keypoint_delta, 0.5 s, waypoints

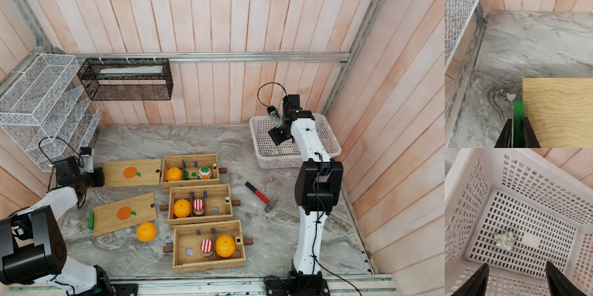R 243 732 668, 0 87 50, 87 -25 43, 64. L -487 779 516, -8 64 76, 100 2 8, 11. Camera 882, 0 77 63, 100 0 0

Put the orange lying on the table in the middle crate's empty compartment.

R469455474463503473495505510 L500500500494500500507500501
